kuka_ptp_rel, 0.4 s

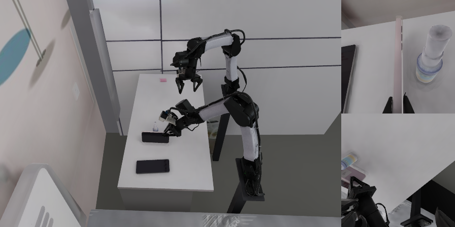R joints 31 105 107 -81 -10 91, 308 -87 212, 8 26 -96, -84 -49 -21, 91. L joints -37 110 62 -1 -34 -17, 427 108 69, 79 12 -61, 0 -98 -20, 10. Camera 370 914 1032, 2 -71 -71, -100 -3 0

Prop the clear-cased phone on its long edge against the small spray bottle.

R: GRIP(91.8)
L: PTP_REL {A1 -0.63, A2 1.03, A3 0.83, A4 -0.13, A5 -0.41, A6 -0.57}
L: GRIP(0.0)
